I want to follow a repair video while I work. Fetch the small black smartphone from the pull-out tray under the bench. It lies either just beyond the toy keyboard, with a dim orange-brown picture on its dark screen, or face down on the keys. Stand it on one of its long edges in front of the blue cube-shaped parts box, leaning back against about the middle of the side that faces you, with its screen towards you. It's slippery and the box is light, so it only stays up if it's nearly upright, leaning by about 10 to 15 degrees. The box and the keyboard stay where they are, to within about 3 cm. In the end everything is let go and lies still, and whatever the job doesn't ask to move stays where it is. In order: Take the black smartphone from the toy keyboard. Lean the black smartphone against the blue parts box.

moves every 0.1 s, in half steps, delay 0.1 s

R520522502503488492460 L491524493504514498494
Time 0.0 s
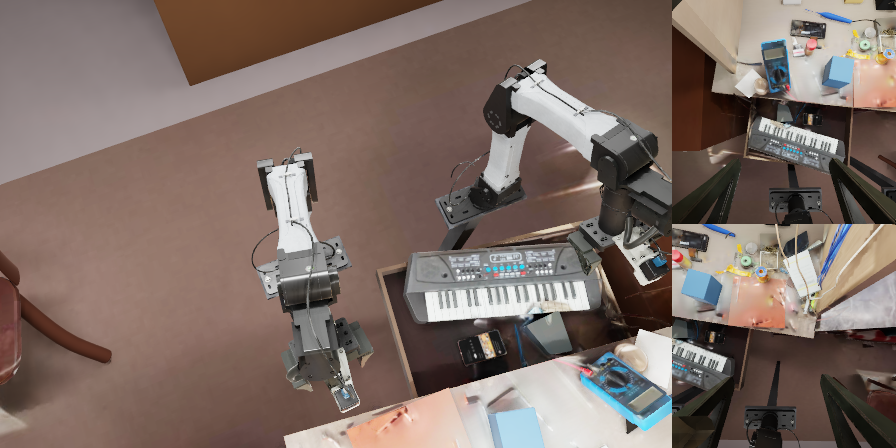C571 R499763271521588457409501458092 L622763323517587454406500465092

R540544504508476485460 L481548486509528495494
R569572509513456471470 L468576477515548491500
R591580515514442461489 L455586471515562487500
R604584521515434455495 L451592469516570486500
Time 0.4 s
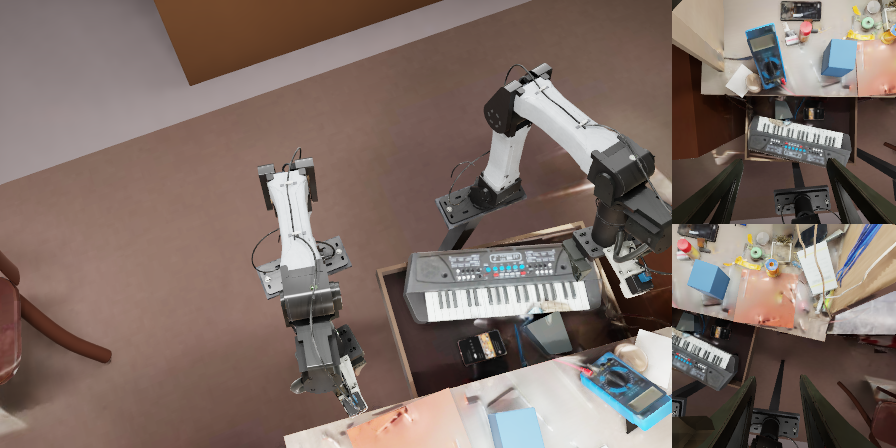C571 R504773270530589465414509450045 L620773320512591459403502477087

R610584521515432453500 L451594471518574486500
R612586522517430451500 L451596471518576486500
R616586526517428449500 L451602467520576486500
R616582526515428447500 L453608467521576488500
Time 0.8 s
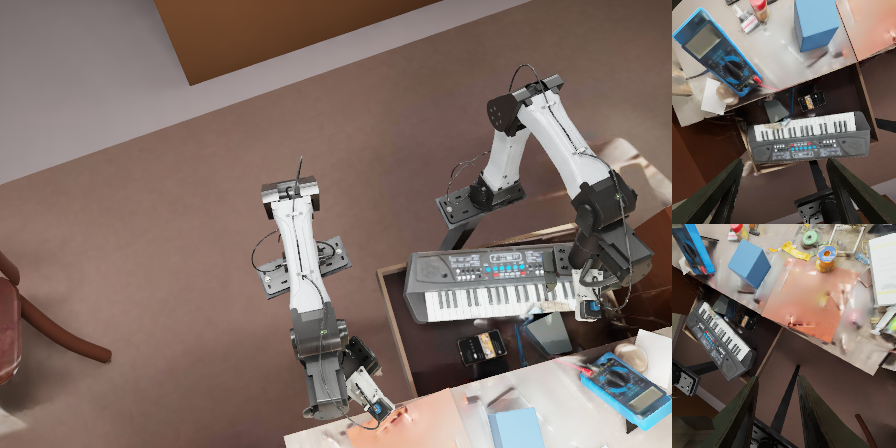C571 R518790271554583487436530429043 L613790315503594466401508514087

R614580528516428445500 L455608469522576486500
R612576527514430443500 L457606469520576486500
R610576525514430443500 L455606469520576486500
R596560522509440447500 L455606471522576486500
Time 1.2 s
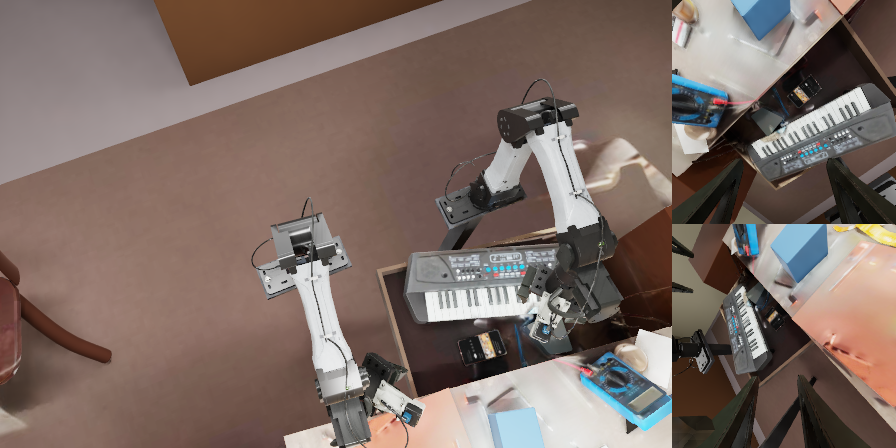C571 R532806273569571514466549420043 L606806310498597476412509546087

R583540511503450448500 L457608471521576488500
R564508499495464455500 L457610471521576488500
R553494493492474461500 L459612472521576488500
R537484492491484469500 L460618476519572488500
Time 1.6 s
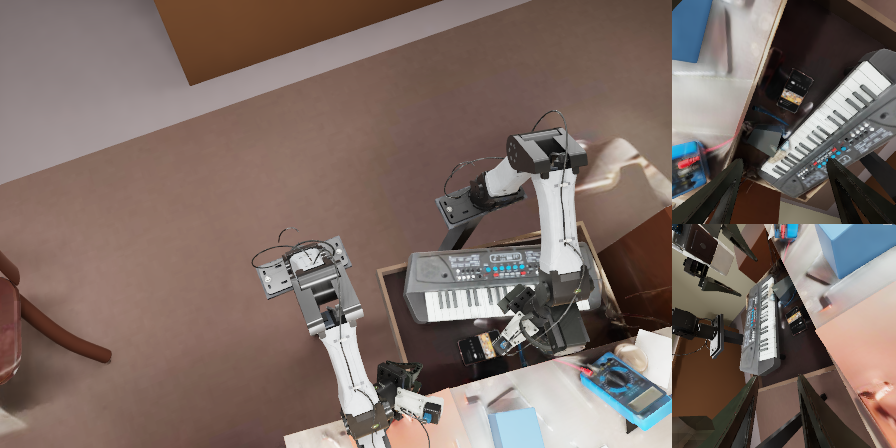C571 R544820277573554542500561421043 L599826303496600491439505579087

R527480493492490477500 L464620476517568490500
R521480492494496481500 L474624483513554491500
R519480492495498485500 L481628490511542493500
R519482494497498486500 L490612499506526497500
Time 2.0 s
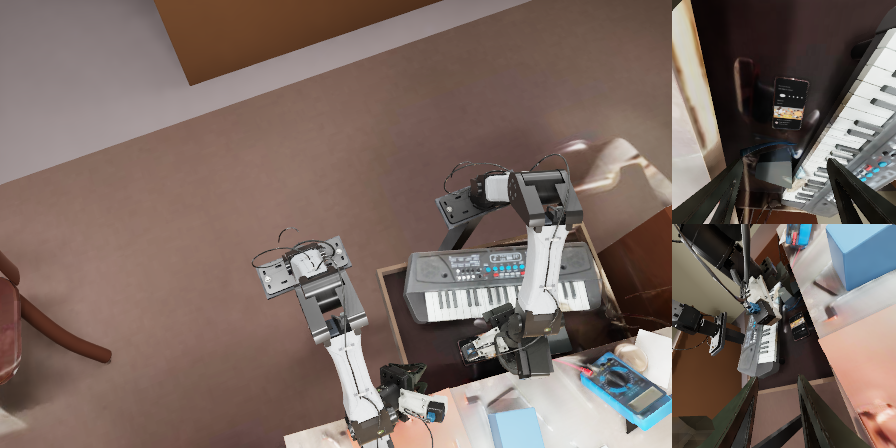C571 R546820277574551544507559420043 L593847298500600500466500594087

R517484494497498488500 L493598509506516499500
R515488495499498490500 L495568510504508500500
R508492499501500494500 L496550502
R504496500 L496528502
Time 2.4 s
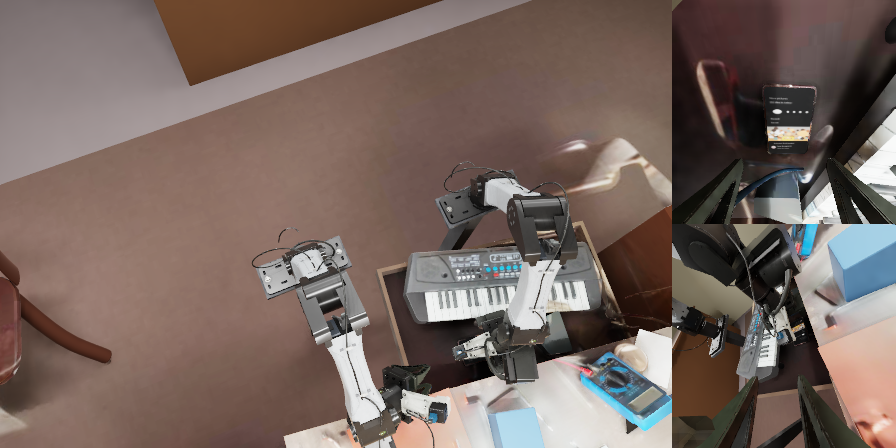C571 R547818276576548544511558419043 L593862298501600502473498596087

L496516504
L496510502
L496508502
L496508502
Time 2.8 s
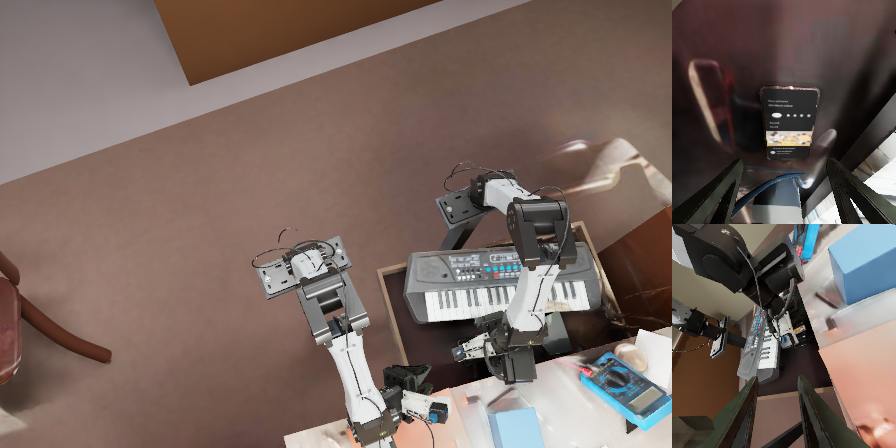C571 R548818276577547544511558419043 L593863298501600502473498596087

L496508502
L496508502
L496504502
L496502502
hold
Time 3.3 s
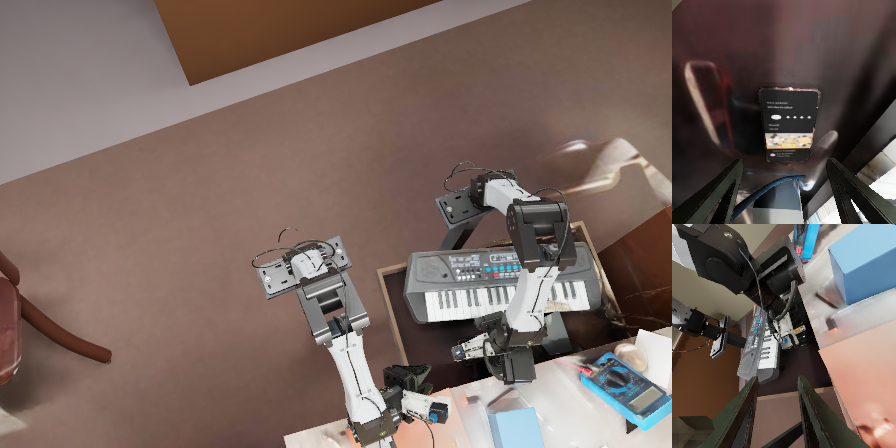C571 R548818276577547544511558419043 L593864298501600502474498596087

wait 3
L495514510
L492526515
L492524517
L497524512
L498520502500498498500
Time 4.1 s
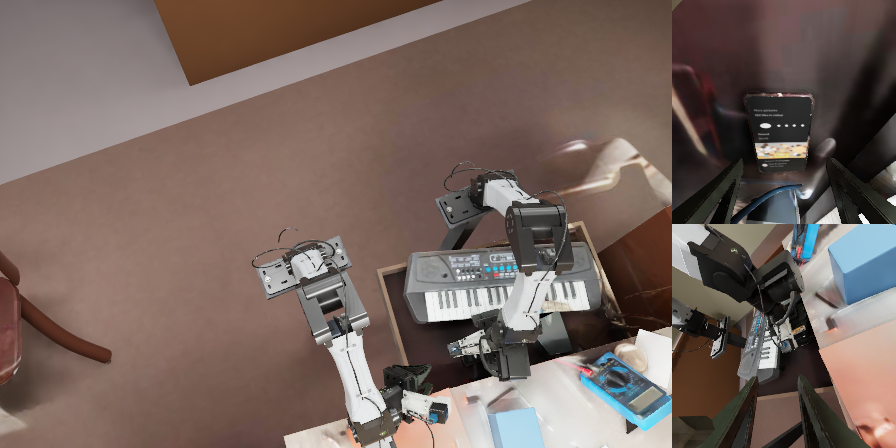C571 R548818276577547544511558419043 L592868300501600503475498597087

L500522502
L500516504
L502516504
L503516506
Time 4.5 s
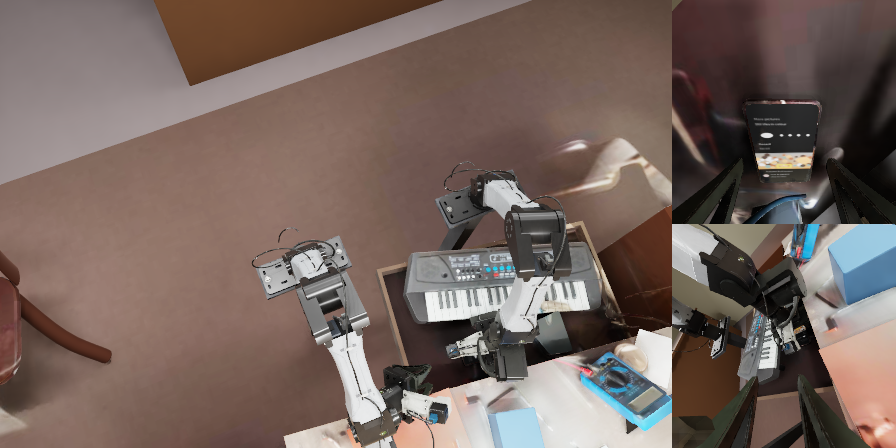C571 R548818276577547544511558419043 L591871300501600501476499597087

L503518506
L503518506
L504518504
L504516504504496500500
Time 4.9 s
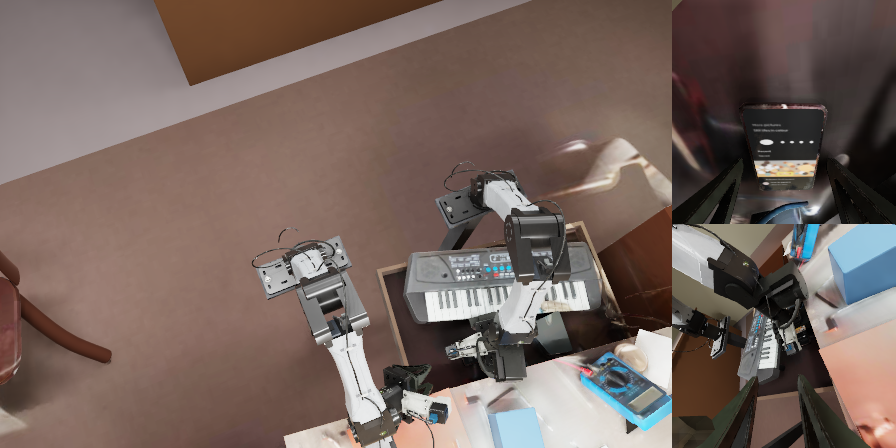C571 R548818276577547544511558419043 L591873299501600501476500597087

L503512506506496501500
L503508506506496501500
L504508504
L504508504
L504508504
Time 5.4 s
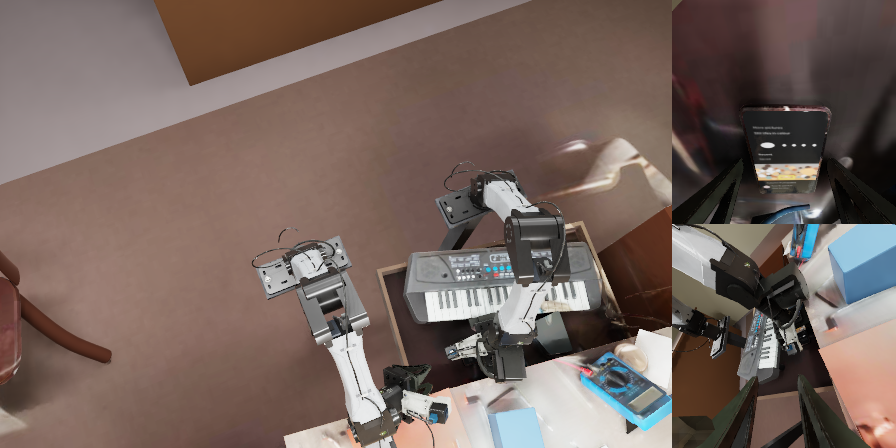C571 R548818276576547544511558419043 L591874299501600501476500597087

L504508504
L504508504
L503508506
L503508506
L503508506
L503508506
L503508506
L503508506
L503508506504496500470
L503508506504496500470
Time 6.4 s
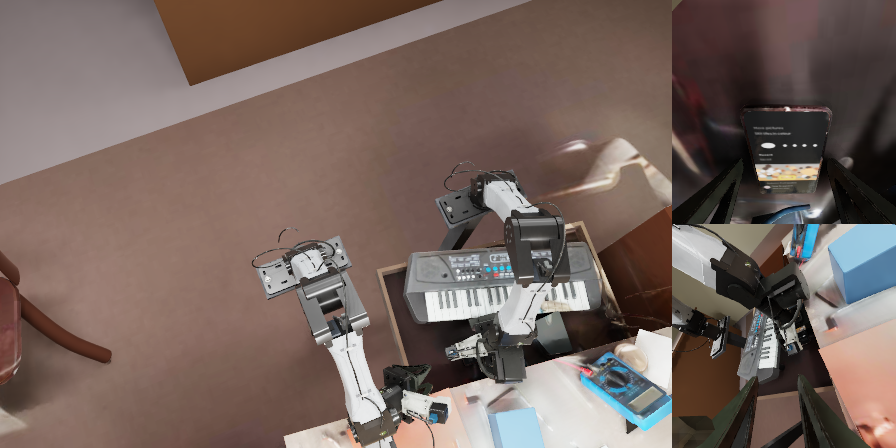C571 R548818276576547544511558419043 L591874299501600501476500597087

L503508506504496500485
L501506506504496500493
L501506506504498500492
L501506506504498500492
L501506506
L501506506
L501506506
L501506506
L501506506
L501506506
L503506506
L503506506
L501506506
L501506506
L501506506
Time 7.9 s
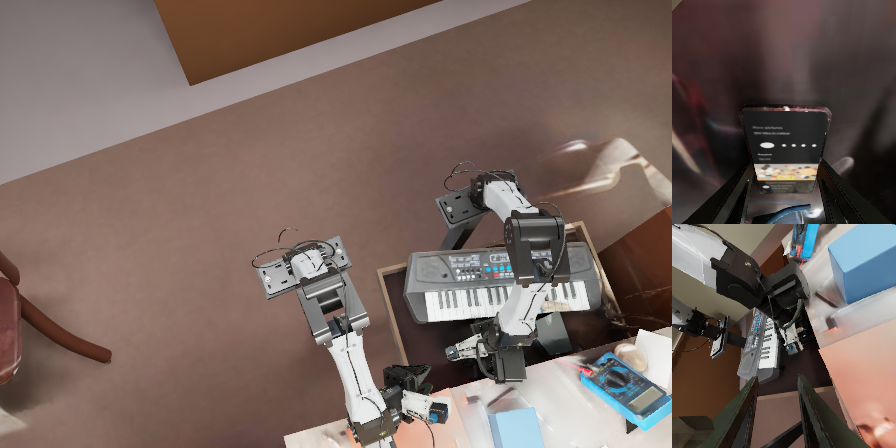C571 R548818276576547544511558419043 L591874299501600501476499597065

L501506506
L501506506
L502490504
L502474502
L502442500
L503408490
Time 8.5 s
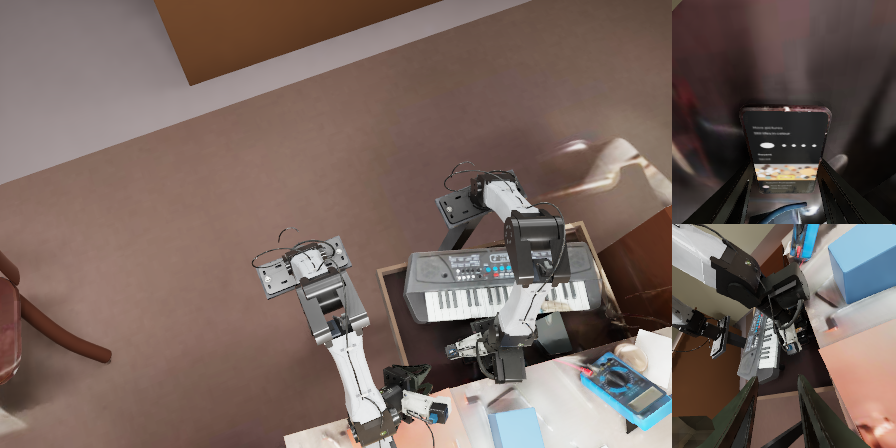C571 R548818276576547544511558419043 L591873301501600505476495597065

L503368472486498499490
L502336458476498498490
L502332438452500495490
L504336422433502491490
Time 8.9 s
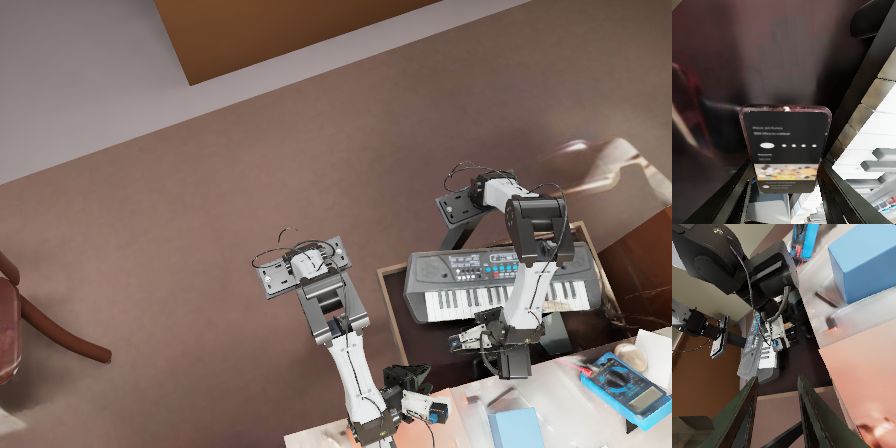C571 R548818276576547544511558419043 L591859304501600509476491597065

L501354430423504486490
L500376446425506484490
R516500502 L498392456427506483490
R534500505 L502396458429506483490
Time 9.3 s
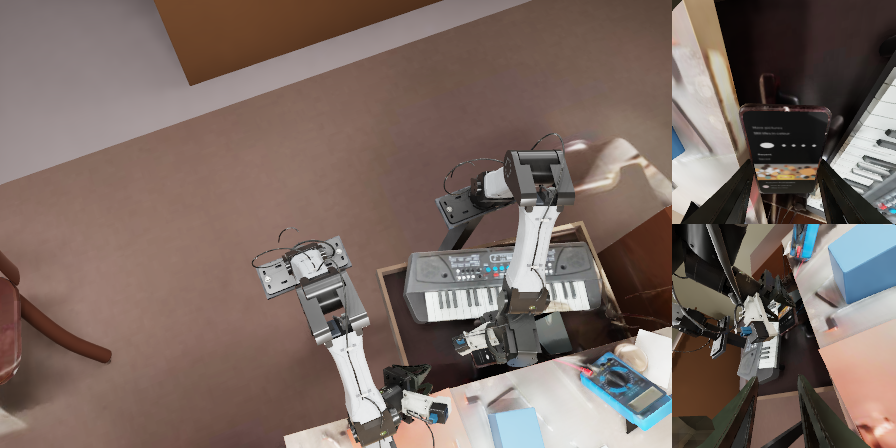C571 R548818276576547544511558419043 L591841293506596471479529593064

R555498510 L502392456427506483490
R567496513 L502388456425508482490
R561490512508504501500 L502396464435506483490
R551488511510506501500 L503406472445506484490
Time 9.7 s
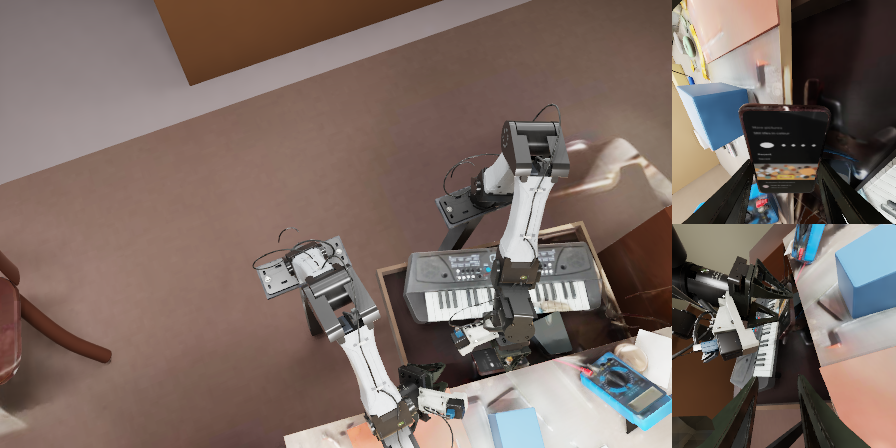C571 R557820278575549544513555417043 L590830286510578438485562577064

R536486506510506501500 L504420476457504488490
R528484503508506501500 L504428480463502488490
R516484500506504499500 L503436486473500491490
R510484497 L501440488479500494490
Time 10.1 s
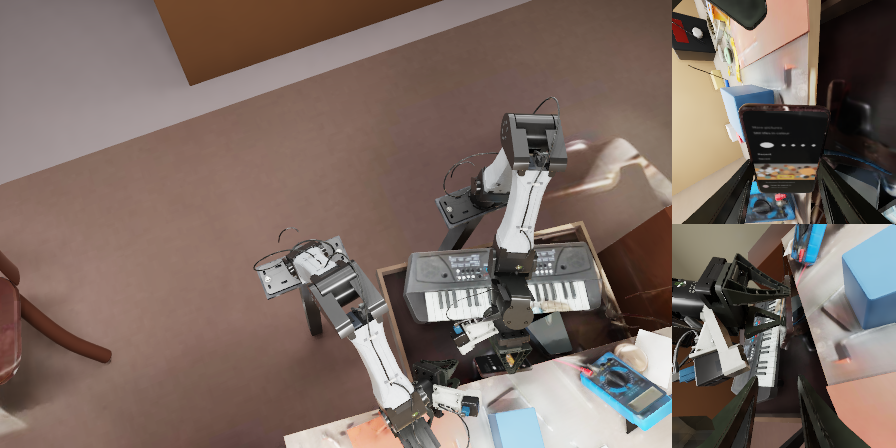C571 R563820279575549545511557419043 L590826284511567427490574566064

R507484495 L503440488480498496490
R507484495 L501440488480498498490
R507484495 L501440488480498498490
R507484495 L501440488480498498490
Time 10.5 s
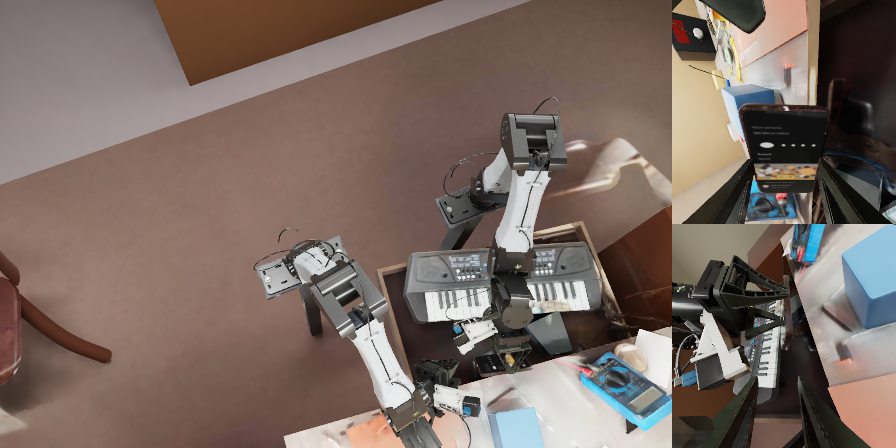C571 R563820279575549545510559420043 L591826284512566426491575566064

R507484495 L501448488482498498490
R507486495 L501466492488500499490
R505488494 L502484498
R505490494 L500494500
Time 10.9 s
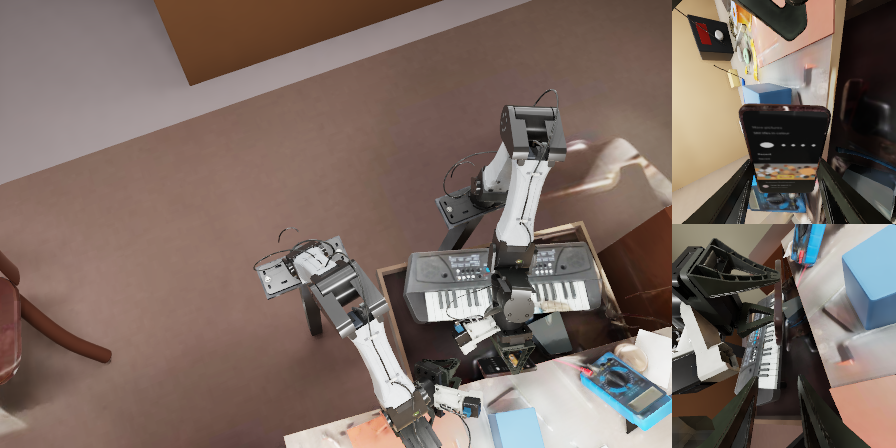C571 R563819279575548545510560420043 L591819282513560421492580560064

R503492494
R502494496
R500496498
hold
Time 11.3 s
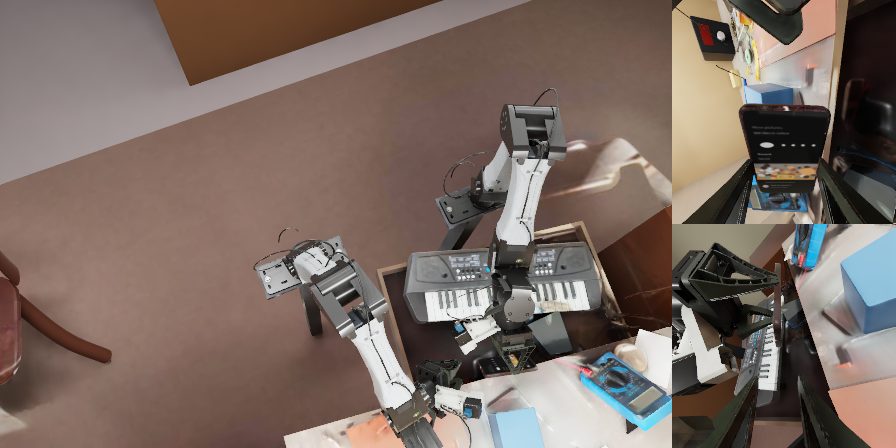C571 R564819279576547545511559420043 L591819282513560421492580559064

hold
hold
hold
hold
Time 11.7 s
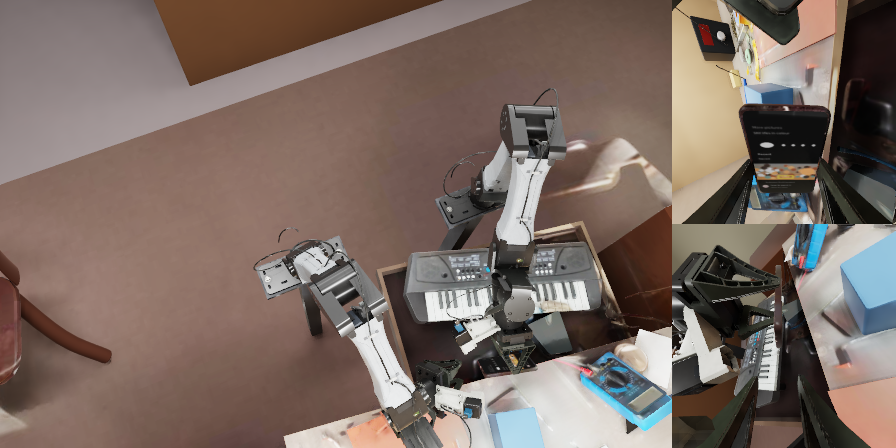C571 R564818279576547545511558420043 L591819282513560421492580559064

hold
R520502504500502500500
R537502508500504498500
R542504518508504501500
R533510528516504506500
R522516524517506508500
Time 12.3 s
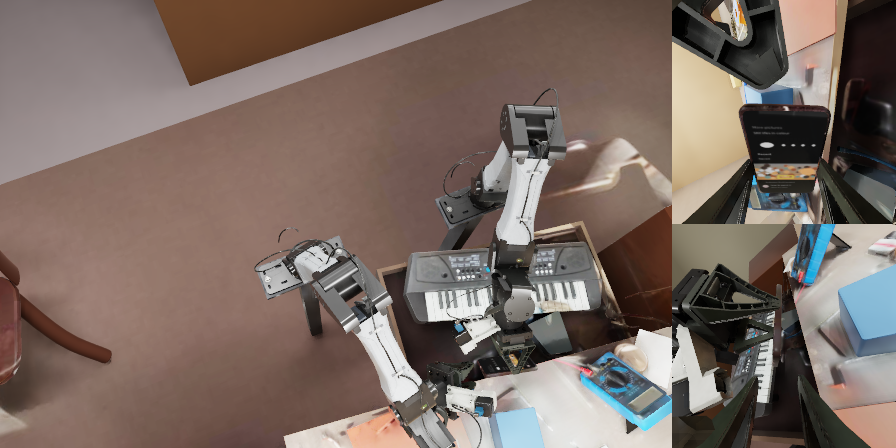C571 R571816278579546541514553416043 L591819282513560421492580559064

R516518520515506510500
R512518519515504510500
R506518517511504507500
R507518515509502507500
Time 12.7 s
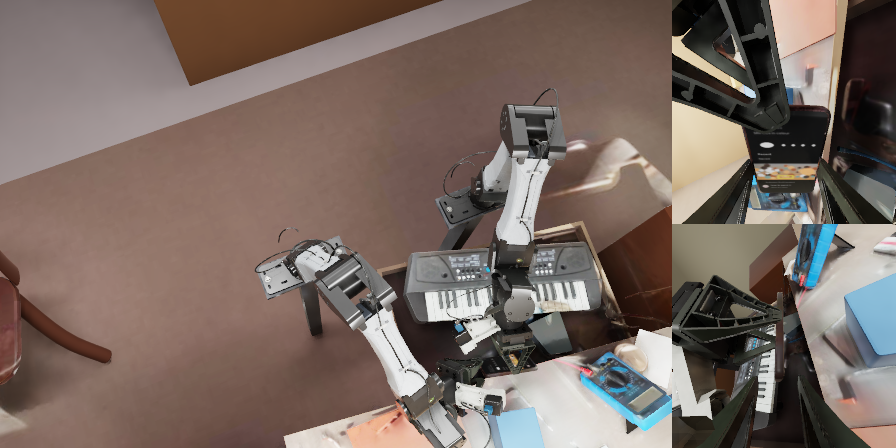C571 R574816279579545542512555418043 L591819282513560421492580559064

R507520515509502509500
R509520515509502509500
R509520511507502507500
R503522508505502507500
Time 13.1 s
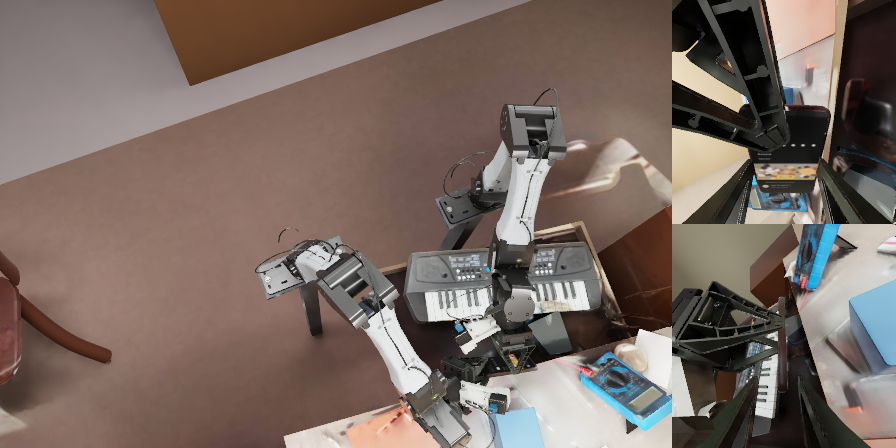C571 R577816280579544542512556418043 L591819282513560421492580559064

R499522506505502507500
R495524508505500509460
R495524508505500509460
R495524508505500509482
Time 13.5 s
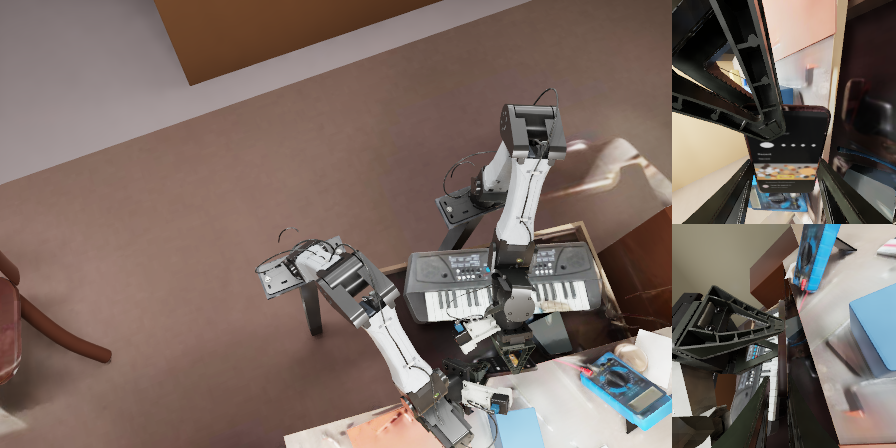C571 R578816280579544541510557419013 L590819283513560421492580559064

R497520508502498504493
R497520508500498504493
R497520508500498504493
R497520508
R497520508
R497520508
R497520508
R497520508
R499518506
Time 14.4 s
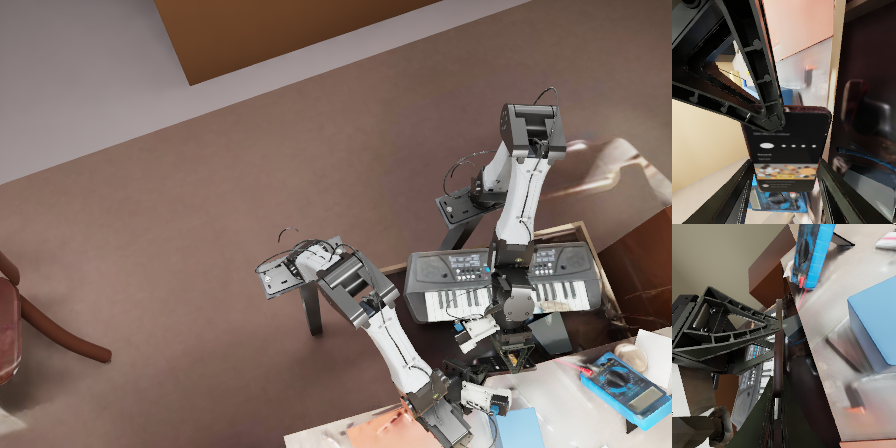C571 R577816280579545541509559419008 L590819283512560421492580559064

R499516506 L500498496
R500514504 L500496496
R500514504 L501496494
R500512504 L501496494
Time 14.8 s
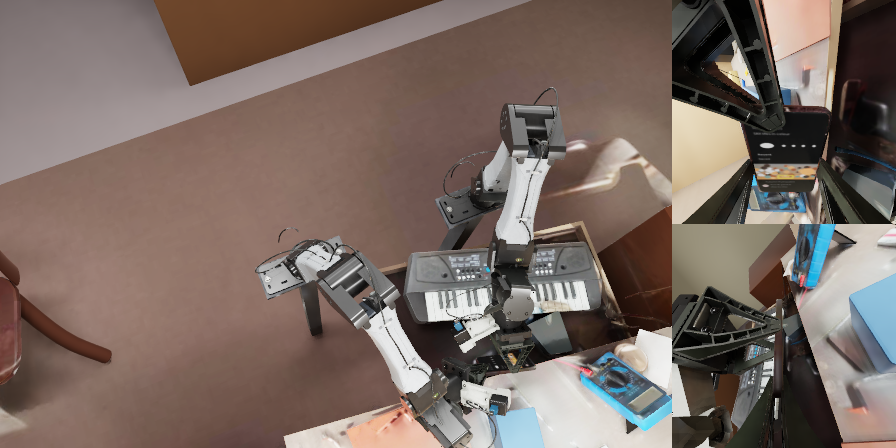C571 R577817280579545542509559420008 L590819283512560421492580560064

R500510504 L501494494
R500510502 L501494494
R500510504 L501494494
R500510504 L501494494
R500510504 L501494494
R500508504 L499494494
R500508502 L499492494
R500508504 L499492494
R500508502 L501492494
R500508504 L501492494
R500508502 L501492494
R500508504 L501492494498500500529
R500508502 L501492494498500500529
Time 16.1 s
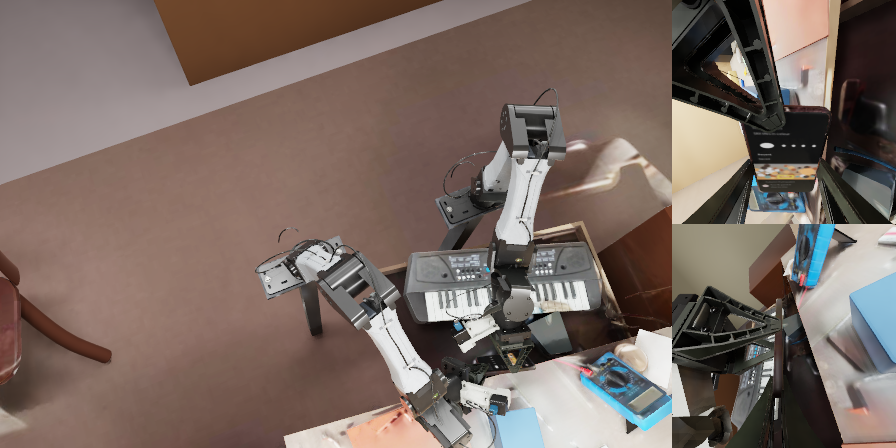C571 R577817280579544542509559420008 L590820283512561422492579560064

L501492494498500500518
R497490488506506501493 L499492494
R497490490508506501493 L497494494
R497490490508506501493 L497494494
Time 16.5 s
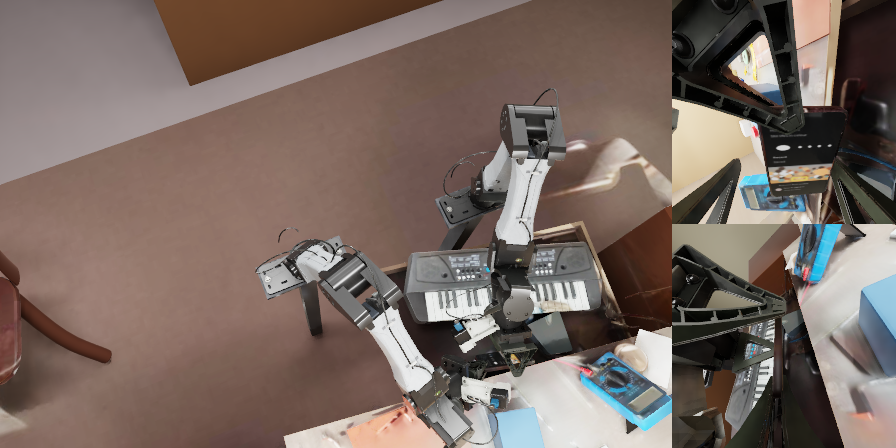C571 R577820282577547543512556418008 L590820283513561422492580560092

R499490488506506501493 L497482510
R499490490506504501493 L495472526
R501502474492502499493 L513458548509506515500
R502512458476500496493 L530448565519510530500
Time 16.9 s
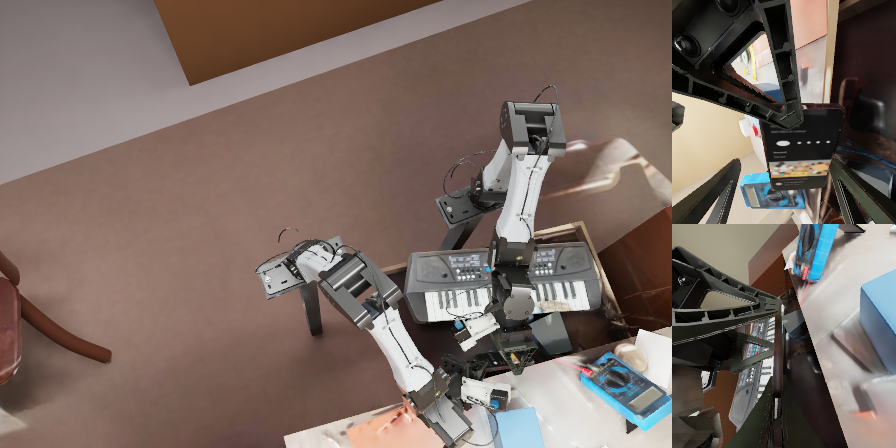C571 R577819282577546543510558419008 L590819284513561422492579561092

R503522434459498492493 L543454569528516543500
R509510416442494482493 L537478570537526554500
R513498415440492480493 L518498562535530552500
R511492427446490480493 L501500550527532549500
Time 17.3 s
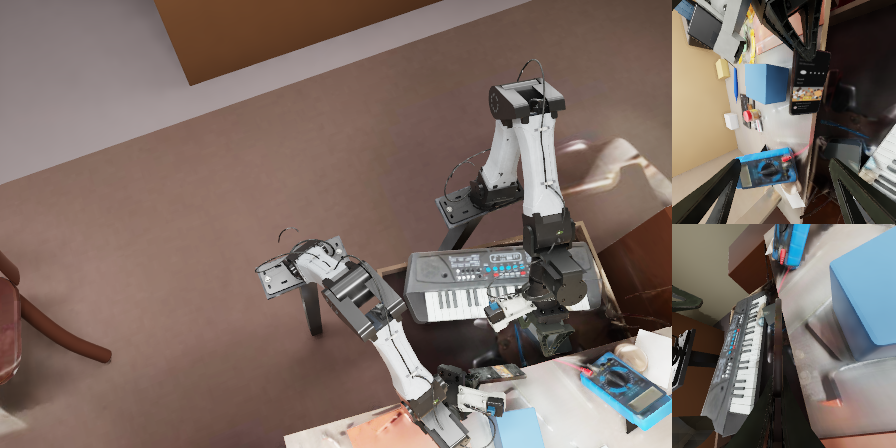C571 R576829276575555535507547412008 L603806294501573432478567571092

R511490435453492483493 L486512539522530540500
R507492432457498488493 L484520535519524534500
R501492452470500495493 L477524528513520525500
R501492468480500496493 L475528524512514519500
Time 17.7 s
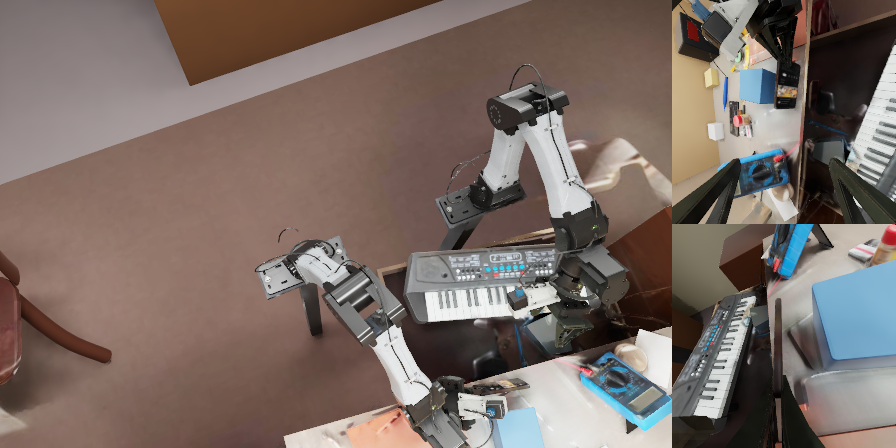C571 R577830270578555529513531406008 L606803298485577439475557578092

R503492474484500496493 L476532522513510515500
R503492474486500499493 L479536524513506515500
R503492474488500499493 L481536524513504513500
R503492474488502499493 L481538524515504514500
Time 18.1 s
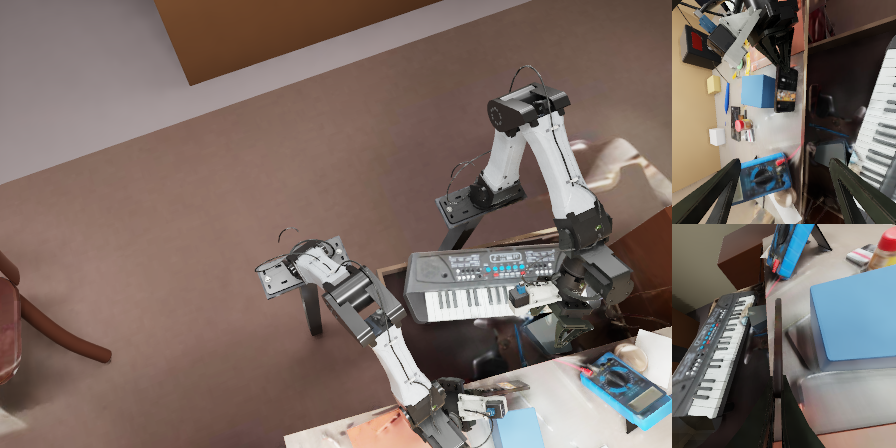C571 R577830269578556528514527405008 L605802298480576439477557579092

R500492482490502497493 L484536522513502511500
R499494488494502497493 L488530517509502509500
R499494494 L492522515507500507500
R498494498 L495516510506500505500
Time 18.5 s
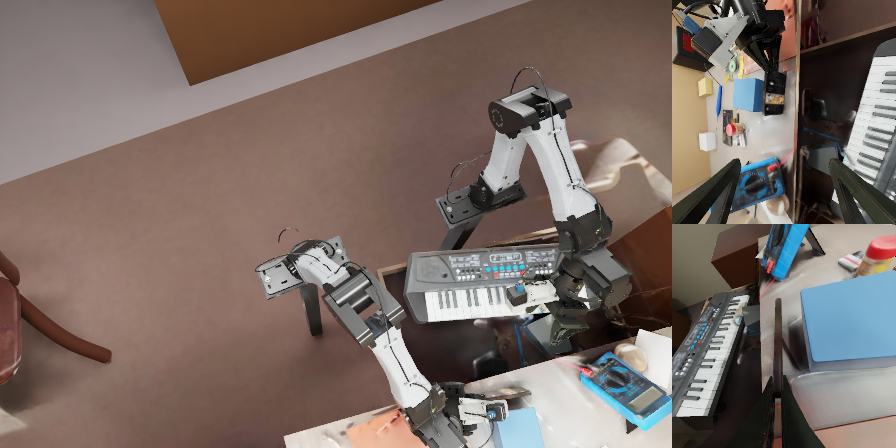C571 R577829266579557525514523404008 L603805299476578442476553581092

R500494500 L497510506
R500494500 L500506504
R500494500
R500494500
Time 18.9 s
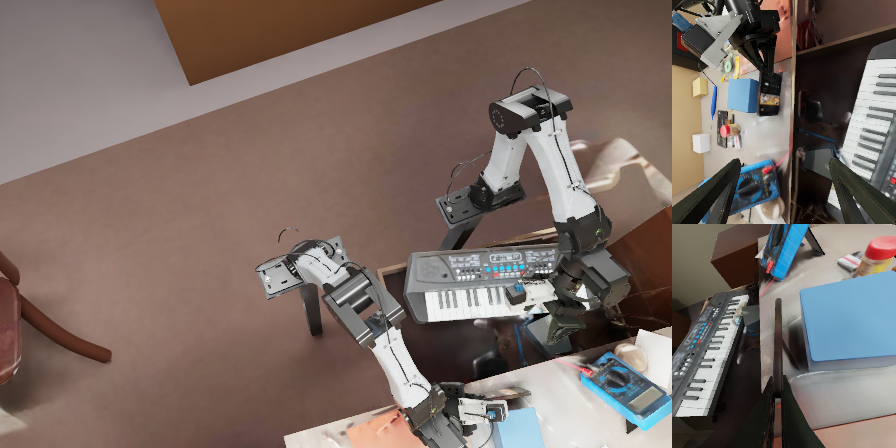C571 R577830266579557524513523404008 L603807301474578444475551582092

R500494502
R500494502
R500494502
R500494502
R500494502
R503494492498498496493
R506494482499498494493
R508492477497498490493
R512492481497496490493
R515496487501494490493
R517498490501492492493
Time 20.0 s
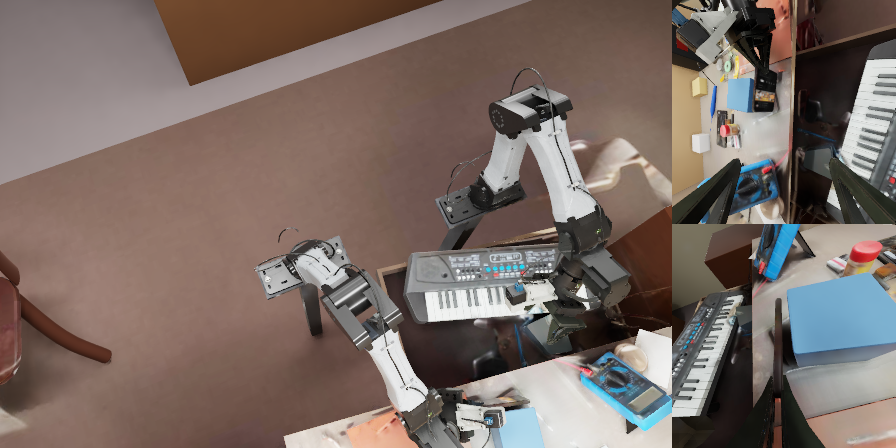C571 R576829262579557521511521403008 L603807301474578444475551582092

R517500490503492492493
R515500493503492492493
R514502497503492492493
R512504499505494492493
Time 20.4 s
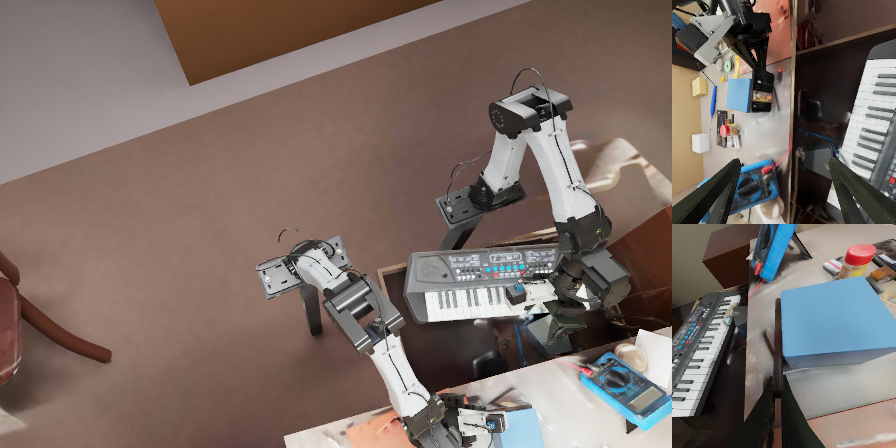C571 R577830260580557521512520403008 L603807301474578444475551582092

R512504501505494492493
R512504503505494492493
R512504503505494492493
R512504505505494494493
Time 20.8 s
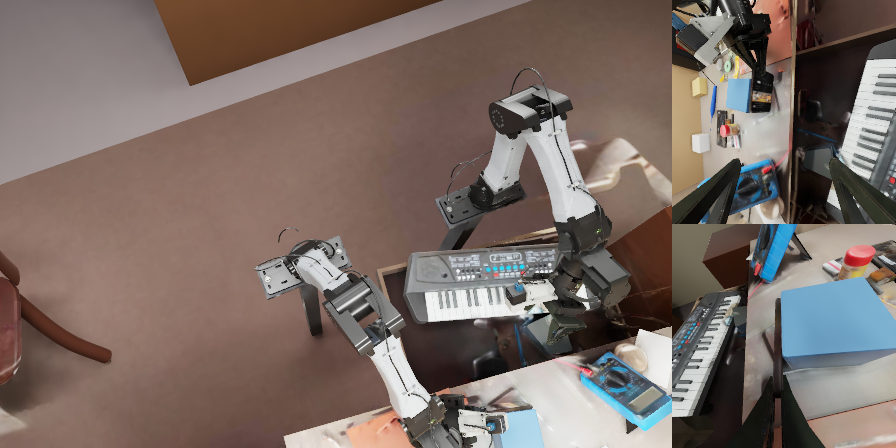C571 R577830259580556521512520403008 L603807301474578444475551582092

R512504503505494494493
R512504503505494494493
R507504507505494494493
R505502509504496496493
R503502508
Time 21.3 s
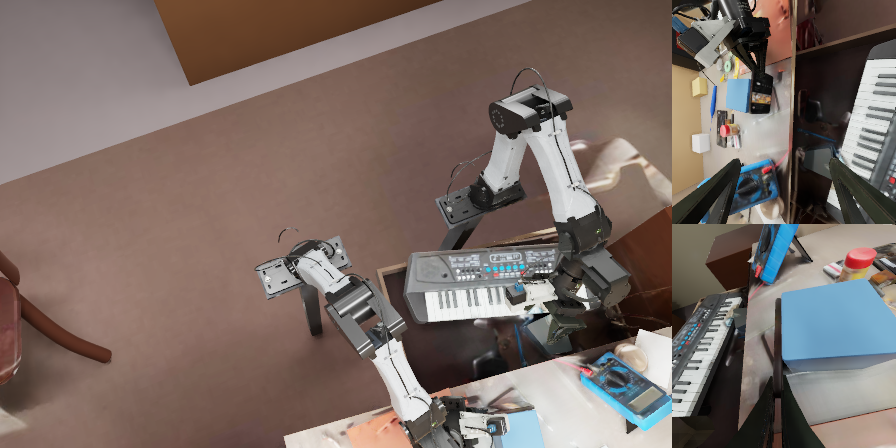C571 R578830259581555523514520403008 L603807301474578444475551582092

R501500506
R502498504
hold
hold
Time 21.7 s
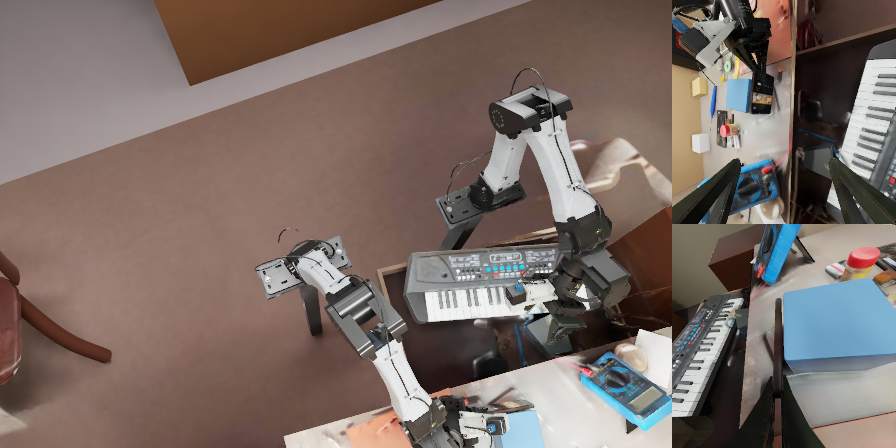C571 R578830260581554524515521403008 L603807301474578444475551582092

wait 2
R502500498
hold
R502502496498502500493
R502502496
R503502494
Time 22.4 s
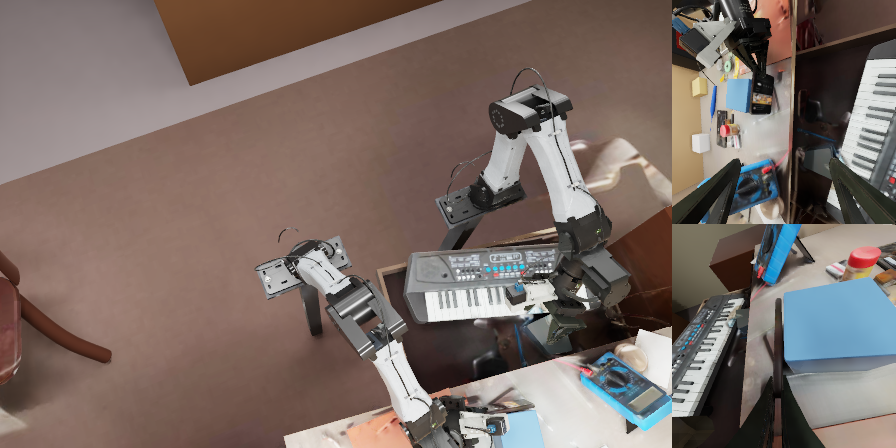C571 R579830260581553525515522404008 L603807301474578444475551582092

R503504494
R503504492
R503504492
R503502492
R501502494
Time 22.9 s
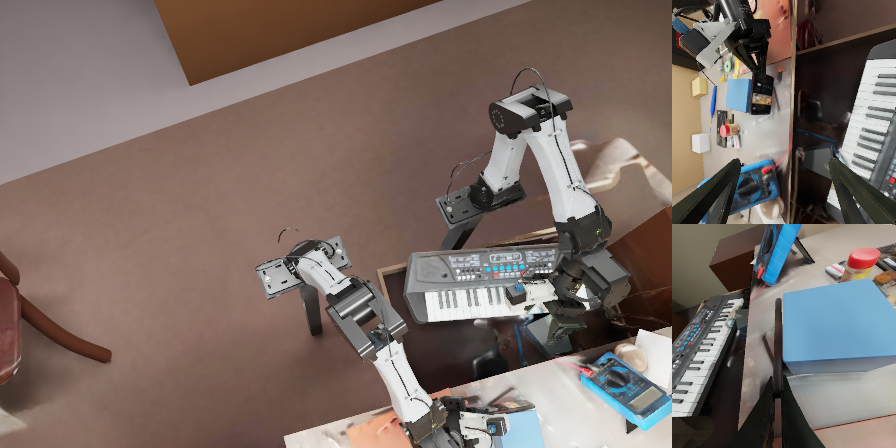C571 R579830259581553525515521403008 L603807301474578444475551582092

R501502494
R501502494
R500502496
R500504496
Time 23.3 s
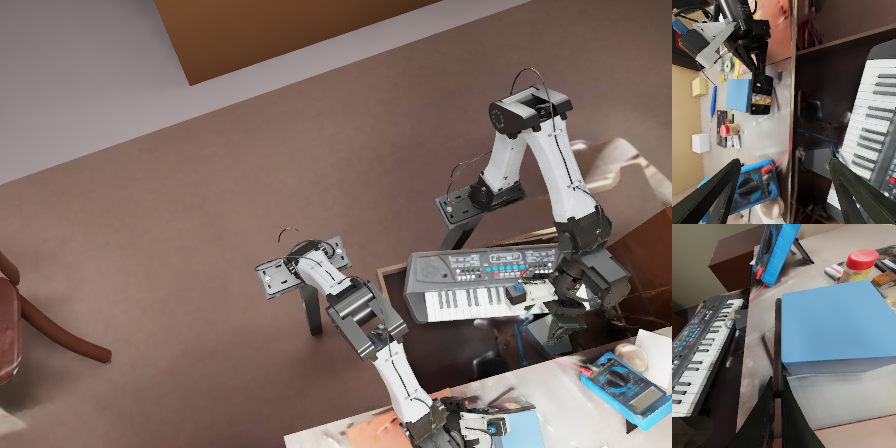C571 R579830259581553524515521403008 L603807301474578444475551582092

R500502498
hold
hold
hold
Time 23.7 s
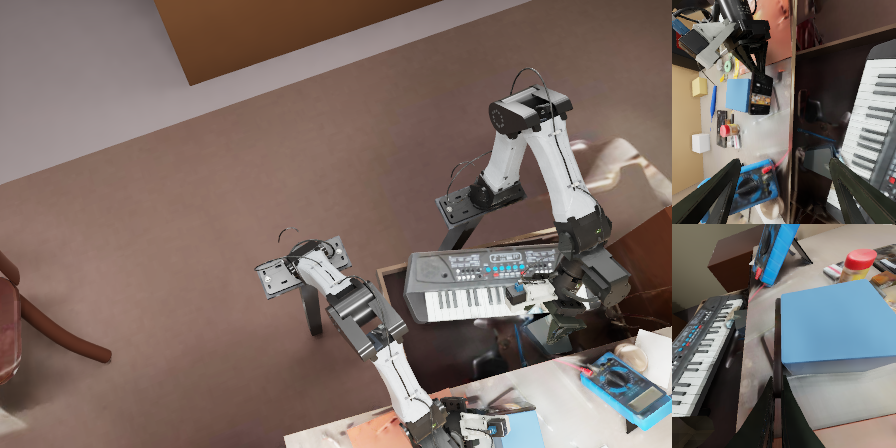C571 R579830259581553524514521403008 L603807301474578444475551582092

R498504498
R498502498
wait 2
R498502500500502500515
R498502500500502500515
R498504502500500500512
R495504506
R497504508
